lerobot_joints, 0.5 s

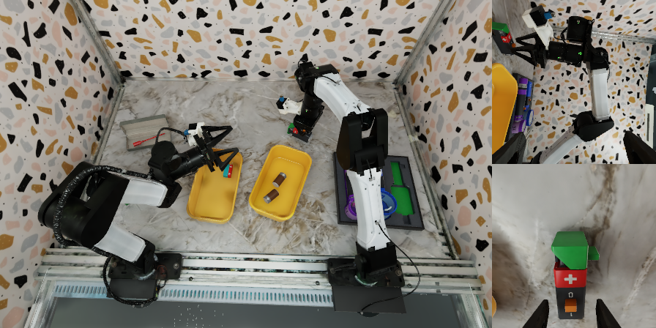R joints 16 141 127 -74 0 -43, 464 -170 53, 3 0 -100, 86 -51 3, 44. L joints -23 88 21 71 37 -101, 303 69 208, 51 -86 6, 9 13 99, 89. Camera -136 0 842, 50 3 -87, 3 -100 -2
{"right_j1.pos": 16.4, "right_j2.pos": 140.6, "right_j3.pos": 126.7, "right_j4.pos": -74.5, "right_j5.pos": 0.4, "right_j6.pos": -42.9, "right_grip.pos": 46, "left_j1.pos": -23.2, "left_j2.pos": 88.3, "left_j3.pos": 21.2, "left_j4.pos": 71.4, "left_j5.pos": 36.8, "left_j6.pos": -100.8, "left_grip.pos": 94}

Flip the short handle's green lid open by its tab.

{"right_j1.pos": 16.1, "right_j2.pos": 141.6, "right_j3.pos": 123.2, "right_j4.pos": -71.0, "right_j5.pos": 0.2, "right_j6.pos": -43.1, "right_grip.pos": 48, "left_j1.pos": -23.2, "left_j2.pos": 88.3, "left_j3.pos": 21.2, "left_j4.pos": 71.4, "left_j5.pos": 36.8, "left_j6.pos": -100.8, "left_grip.pos": 95}
